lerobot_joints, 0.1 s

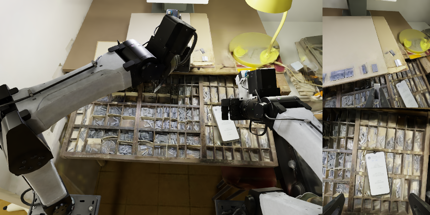R joints 7 67 47 -36 3 2, 305 -259 163, 57 2 -82, 7 -100 2, 94. L joints -50 102 100 -34 -28 -28, 381 -46 326, 82 -25 -51, -22 -97 13, 8. Camera -104 -12 736, 58 1 -82, 3 -100 1
{"right_j1.pos": 7.5, "right_j2.pos": 66.8, "right_j3.pos": 47.4, "right_j4.pos": -35.7, "right_j5.pos": 3.4, "right_j6.pos": 1.8, "right_grip.pos": 99, "left_j1.pos": -50.1, "left_j2.pos": 101.7, "left_j3.pos": 99.9, "left_j4.pos": -34.0, "left_j5.pos": -27.8, "left_j6.pos": -27.6, "left_grip.pos": 9}

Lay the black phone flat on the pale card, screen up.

{"right_j1.pos": 3.4, "right_j2.pos": 61.8, "right_j3.pos": 34.6, "right_j4.pos": -20.0, "right_j5.pos": -3.4, "right_j6.pos": -4.0, "right_grip.pos": 100, "left_j1.pos": -50.1, "left_j2.pos": 110.2, "left_j3.pos": 110.6, "left_j4.pos": -36.8, "left_j5.pos": -28.6, "left_j6.pos": -27.0, "left_grip.pos": 6}
